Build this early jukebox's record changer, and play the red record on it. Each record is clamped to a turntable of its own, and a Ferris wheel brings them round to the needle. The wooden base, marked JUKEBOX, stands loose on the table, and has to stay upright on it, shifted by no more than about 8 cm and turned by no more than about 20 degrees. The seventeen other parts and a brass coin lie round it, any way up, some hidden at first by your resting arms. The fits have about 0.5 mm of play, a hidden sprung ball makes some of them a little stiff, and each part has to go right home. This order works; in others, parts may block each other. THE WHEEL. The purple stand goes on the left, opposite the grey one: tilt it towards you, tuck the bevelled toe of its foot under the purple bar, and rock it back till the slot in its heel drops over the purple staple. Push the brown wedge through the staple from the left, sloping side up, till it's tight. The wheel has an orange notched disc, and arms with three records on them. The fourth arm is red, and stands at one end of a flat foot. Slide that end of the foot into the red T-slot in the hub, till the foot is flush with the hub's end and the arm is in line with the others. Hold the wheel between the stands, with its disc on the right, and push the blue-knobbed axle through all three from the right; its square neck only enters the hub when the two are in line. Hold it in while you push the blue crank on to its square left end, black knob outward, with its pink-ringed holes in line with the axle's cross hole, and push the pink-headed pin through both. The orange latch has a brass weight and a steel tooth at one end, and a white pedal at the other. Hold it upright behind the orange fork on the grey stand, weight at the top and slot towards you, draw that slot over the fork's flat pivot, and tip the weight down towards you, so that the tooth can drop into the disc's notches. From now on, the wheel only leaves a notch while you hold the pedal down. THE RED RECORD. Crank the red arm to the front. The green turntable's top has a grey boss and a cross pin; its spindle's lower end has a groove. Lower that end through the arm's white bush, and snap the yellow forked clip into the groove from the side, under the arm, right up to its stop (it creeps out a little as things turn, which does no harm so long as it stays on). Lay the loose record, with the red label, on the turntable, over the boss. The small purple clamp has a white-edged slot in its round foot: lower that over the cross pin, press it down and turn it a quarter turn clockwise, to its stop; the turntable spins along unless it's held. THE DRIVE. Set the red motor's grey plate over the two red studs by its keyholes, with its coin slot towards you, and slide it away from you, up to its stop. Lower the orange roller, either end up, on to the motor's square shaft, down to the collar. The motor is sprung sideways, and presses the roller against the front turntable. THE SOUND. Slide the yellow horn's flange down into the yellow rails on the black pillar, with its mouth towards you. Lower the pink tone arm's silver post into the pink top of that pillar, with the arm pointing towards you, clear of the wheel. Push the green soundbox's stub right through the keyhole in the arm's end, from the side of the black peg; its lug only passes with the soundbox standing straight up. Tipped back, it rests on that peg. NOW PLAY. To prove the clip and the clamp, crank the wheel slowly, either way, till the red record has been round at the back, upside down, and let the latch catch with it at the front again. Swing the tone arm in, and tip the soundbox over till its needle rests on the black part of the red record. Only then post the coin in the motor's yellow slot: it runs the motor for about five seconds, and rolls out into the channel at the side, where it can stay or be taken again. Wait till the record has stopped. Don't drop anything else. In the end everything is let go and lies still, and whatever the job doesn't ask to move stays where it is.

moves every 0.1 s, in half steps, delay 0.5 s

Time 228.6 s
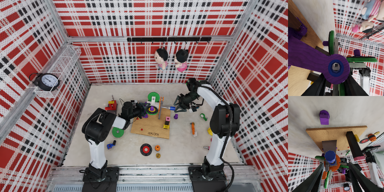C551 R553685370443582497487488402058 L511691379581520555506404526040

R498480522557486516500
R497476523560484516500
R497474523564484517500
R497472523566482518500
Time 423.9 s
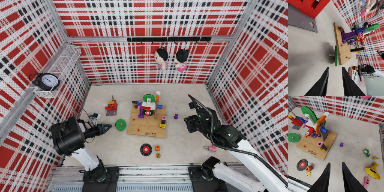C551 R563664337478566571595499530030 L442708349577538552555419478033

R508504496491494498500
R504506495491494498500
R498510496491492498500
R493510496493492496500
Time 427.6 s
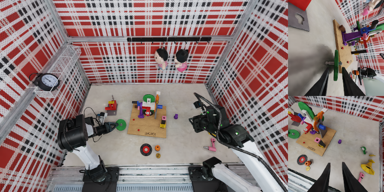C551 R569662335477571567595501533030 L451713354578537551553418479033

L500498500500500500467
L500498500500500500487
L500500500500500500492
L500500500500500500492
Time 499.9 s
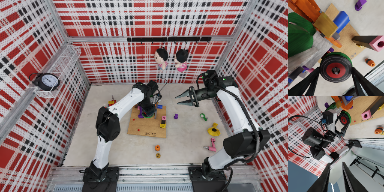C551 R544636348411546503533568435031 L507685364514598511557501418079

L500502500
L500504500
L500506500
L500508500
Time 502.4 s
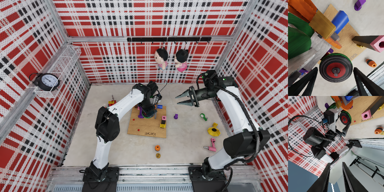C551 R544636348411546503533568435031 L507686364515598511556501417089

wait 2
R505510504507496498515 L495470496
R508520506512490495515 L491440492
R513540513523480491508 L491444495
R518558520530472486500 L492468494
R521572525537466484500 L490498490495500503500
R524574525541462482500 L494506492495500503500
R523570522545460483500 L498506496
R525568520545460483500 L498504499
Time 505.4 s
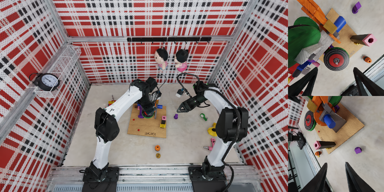C551 R561686364439579499558545567045 L506678364516598512557501418089

R519554521526476488500
R516556518525476489500
R514544514516482490500
R513540513515486491500
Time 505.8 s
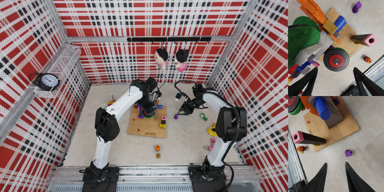C551 R564695367445583504548528583045 L506679364515598511557501418089

R512538510512488492500
R512542505509488492500
R512538505508488494500
R512538507508488494500
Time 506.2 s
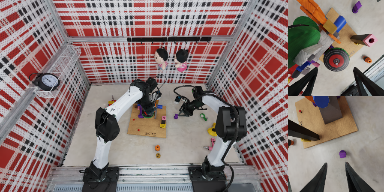C551 R566700369448585509539515591045 L506679364515598511557501418089

R512540505508490494500
R512538502505492494500
R508532499501494496500
R507524501
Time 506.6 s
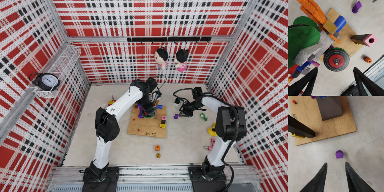C551 R567703371449585513533506594045 L506679364515598511557501418089

R506524499
R505524497
R504522495494500498500
R504518495
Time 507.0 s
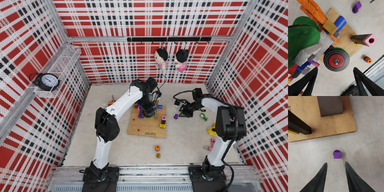C551 R568706372451586515528499596045 L506679364515598511557501418089

R504510495
R501506496
R501504496
R500502497
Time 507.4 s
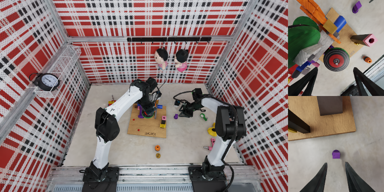C551 R568707373451586515527498596045 L506679364515598511557501418089

hold
hold
hold
R489516504
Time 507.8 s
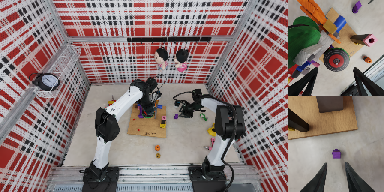C551 R569709372451586514527500596045 L506679364515598511557501418089

R479530506
R476536507
R476536507
R475526511
R480520512
R483516512
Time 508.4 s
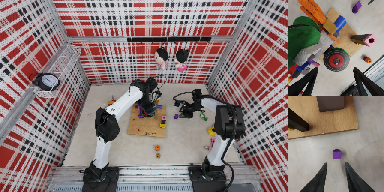C551 R569710372452586514527500596045 L506679364515598511557501418089

R484514507
R484514507
R483516504
R483516504
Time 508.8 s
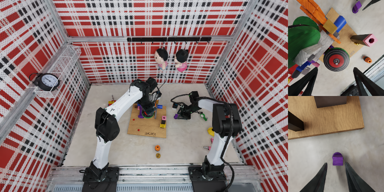C551 R566716373452587513527501596045 L506679364515598511557501418089

R486512504
R489506504
R490502502
R492500501
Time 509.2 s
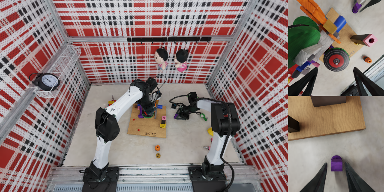C551 R565718374452587513527500596045 L506679364515598511557501418089

R492500501
R493500499
R496500499
hold
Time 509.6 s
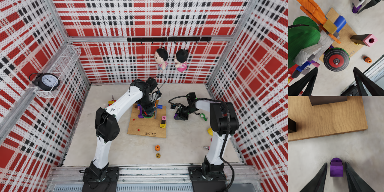C551 R564720374452587514527500596045 L506679364515598511557501418089

R500498500500500500460
R500498500502500501460
R500498500502500501475
R500498500502500501477
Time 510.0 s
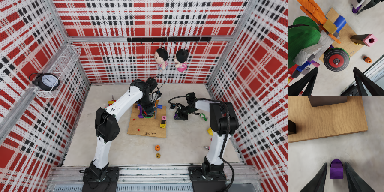C551 R563720374452586514527500596045 L506679364515598511557501418089

R500498500500500500477
R500498500500500500477
hold
hold
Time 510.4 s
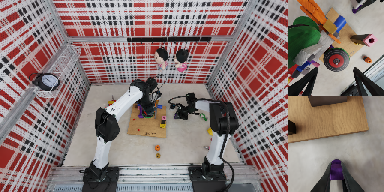C551 R563720374452586514528500596023 L506679364515598511557501418089

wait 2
L495498496504494495460
L492498494506490489460
R500494500 L482498488511478478465
R500490500 L476482488518470466485
R500482500 L479466493527462455492
R500474500 L487460503531460450500
R499462502 L495464506532460449500
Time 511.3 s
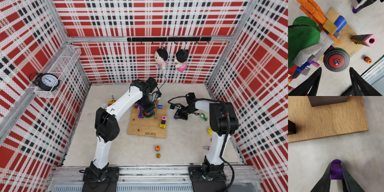C551 R563720374452586514528500596023 L506680364515598511557500418059

R497452503 L495472509529460449500
R489436507506504499490 L494474508528458450500
R480420509510508498490 L492472509529458449500
R466406506511514496490 L501470511526460449500
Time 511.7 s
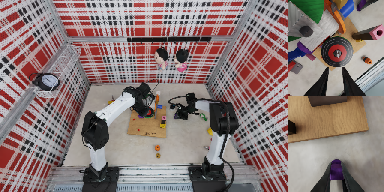C551 R563720374452586514528500596023 L499683358523596517568497426035

R459398503511518493490 L505470512525462448500
R471420504508518494490 L512468517520470457500
R473422504506520492490 L516472516517474460500
R473420504506524492490 L520472514515476460500
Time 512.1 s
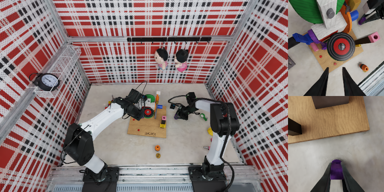C551 R562717372452587512528502596023 L494683355535588532580490440035

R467408502506526492490 L521478507513476459500
R459394503511526493490 L520478504513476459500
R459392503511528493490 L522474505513476459500
R462396499509530492490 L522472505514478457500
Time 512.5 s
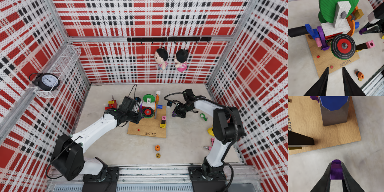C551 R556706371455588517533498594023 L493683354543578545586479454035

R479422501507524495490 L518470507514482467500
R471432497505524497490 L515470507512480466500
R460438493503524500490 L516470506514480465500
R445432491504526501490 L514476501513478462500
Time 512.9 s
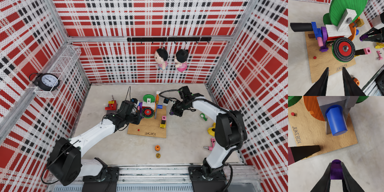C551 R549695369460589522541496591023 L494684354548571552587467464035

R426430489506524505490 L514476501515476460500
R428438490506526508490 L515472504516474459500
R428446490504526508490 L513466506514474457500
R452460499504522508490 L511462509515478466500
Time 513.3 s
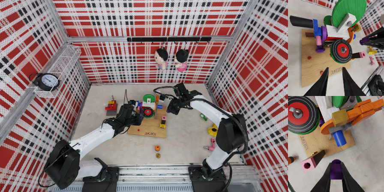C551 R542687367465590526549494587023 L496685354552563557585456471035

R446462502504522508490 L509460508515478463500
R442468501502524507490 L509464505516478462500
R426464499501524508490 L507472501515476460500
R439468499502518507490 L506470502514480467500
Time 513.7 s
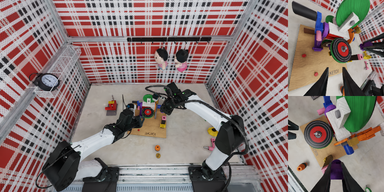C551 R530679363466589529556495583023 L497687352554556563581445479035

R443476500502520507490 L507468504513476462500
R442484501502522507490 L509474502513470453500
R451504506502520507490 L508486496509466448500
R462520508505514507490 L505486497510462444500
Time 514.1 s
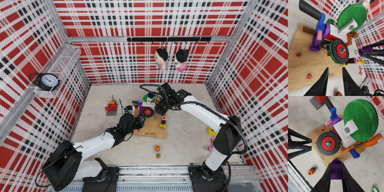C551 R518675359465588531563497578023 L498688351555547570574434486035

R483516517506512505490 L502472501514458439500
R492508522507508504490 L499464502515456435500
R492494525509506505490 L494460501516456433500
R492492522509506505490 L493460499515456432500
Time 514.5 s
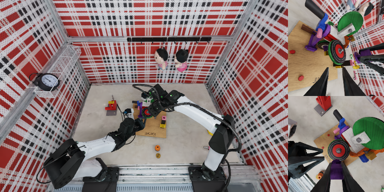C551 R510674356465588531567500574023 L500688350553538575566426491035

R493494521507504504490 L488460498515456432500
R496494520509504502490 L488462495513456431500
R496496517506504502490 L485464496512458432500
R495498512 L486464499512458432500
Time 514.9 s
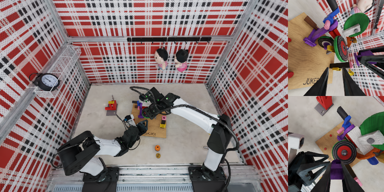C551 R507677355465588531570502572023 L503692349547528584552414500035

R498500506 L489458517511466442500
L490460528510474454500
L488464527510482466500
L491476524506488477500
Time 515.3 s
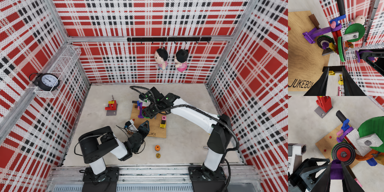C551 R507676356464587534570501571023 L505693347537515592531405504035

L491486521504492485500
L493488518503494490500
L496488517504496493500
L497490516502498494500
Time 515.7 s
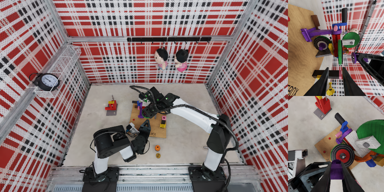C551 R506676357465587535571501570023 L506690350526505596509400503035

L499494517
L501498511
L502500507
hold
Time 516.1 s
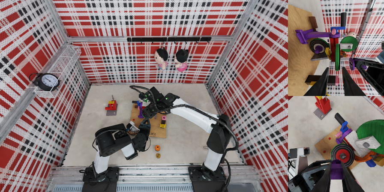C551 R506676357465587535571501570023 L505689353522502598504400502035

hold
hold
hold
L500502497500500497495
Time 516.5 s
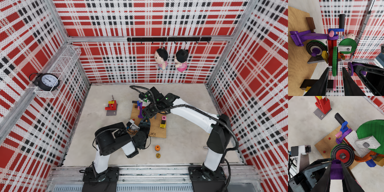C551 R506676357465587535571501570023 L505688356521501598502400501035

L498500496501500496495
L497500497501500496494
L497496497501500496494
L497494497503500497494
L497494497501500498494
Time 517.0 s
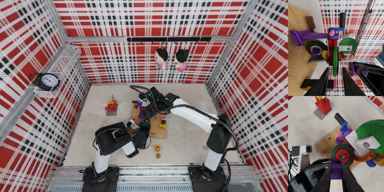C551 R506676357465587535571501570023 L506688356521502598502400501033

L497496497501500498494
L498498499500500500494
L498498499500500500494
L498498499500500500494
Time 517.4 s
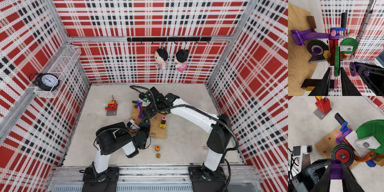C551 R506676357465587535571501570023 L506689356521502598502400501025

L498498499500500500495
L500498497500500500495
L498498499500500500495
L498498499500500500495
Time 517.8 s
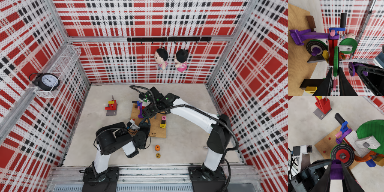C551 R506676357465587535571501570023 L506688356521501598501400501015

R500500513501494498490 L498498499500500500507
R501500524500492497490
R503502531500490497490 L500500500
R504508524498490496490
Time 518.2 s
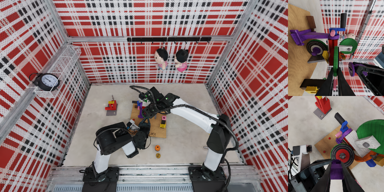C551 R506676357465587535571501570023 L505688356521501598501400501012

R504514514497488495490
R499516507497488497490
R498516509497488497490
R501516511497488497490
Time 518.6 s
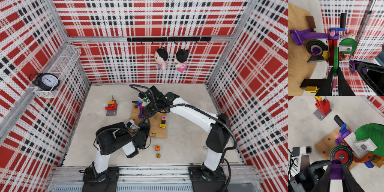C551 R506675359464587535571500571023 L505688356521501598501400501012

R500516513498488499490
R499512507498490499490
R497508503500492500490
R496506499
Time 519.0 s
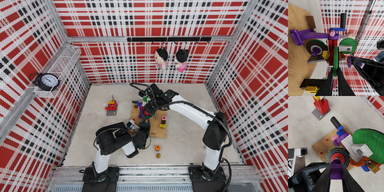C551 R507677363465587533568499573023 L505688356521501598501400501012

R496506499
R496504499
R497504500
R497504500
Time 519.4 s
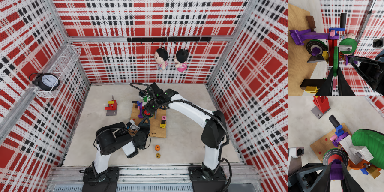C551 R507678364465588532566499575023 L505688356521501598501400501012

R497504500
R499506502
R502506501
R502506501
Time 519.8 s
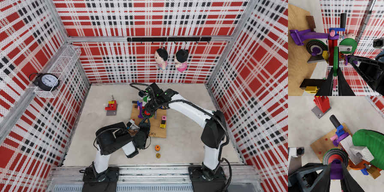C551 R507678364465588532565499576023 L505688356521501598501400501012

R503508500
R501508498
R501506498
R501504498
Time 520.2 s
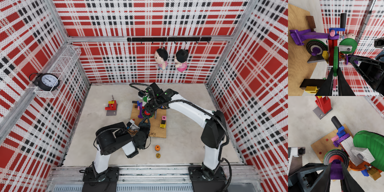C551 R507678364463587532564499577023 L505688356521501598501400501012

hold
hold
hold
hold
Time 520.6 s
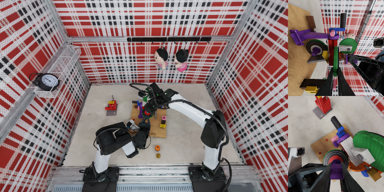C551 R507678364463588531564499577023 L505688356521501598501400501012

hold
R500504497497502500490
R498508496494502501490
R498508496494500501490
R500506497
hold
R503498497
R503498497
R501498496
R503498497
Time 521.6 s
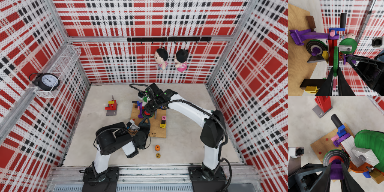C551 R506680364464588530564500577023 L505688356521501598501400501012

R503498497
hold
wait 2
R500496500
R499496502
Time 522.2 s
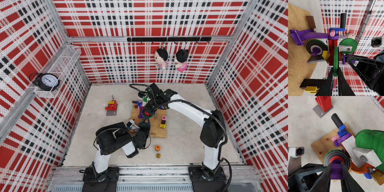C551 R507680364463588529564501577023 L505688356521501598501400501012

R499496502
R499496502
R499496502
R499494502
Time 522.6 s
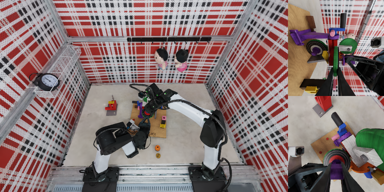C551 R507680364464589529564501577023 L505688356521501598501400501012

R499496502
R499496502
R499496502
R499496502
R499496502
R499496502
R499496502
R499496502
R499496502
R499496502
hold
R499498502
R499504502
R500508500
R499510502
R500514500
R500518500
R501524498
R503522497
R504522495
R504518495
R504518495
R505518494
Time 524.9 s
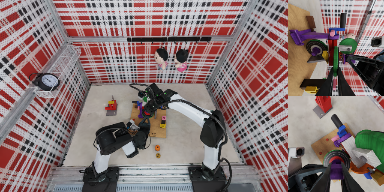C551 R506680364463588530564501577023 L505688356521501598501400501012

R505518494
R505518494
R506518492
R506518492495500496490
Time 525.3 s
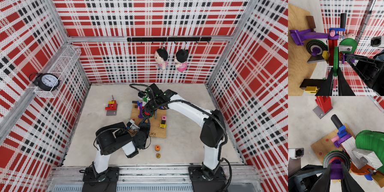C551 R506681365462588530564501577023 L505688356521501598501400501012

R506518492494500495490
R506512492494500495490
R506506492494500495490
R506502492494500495490
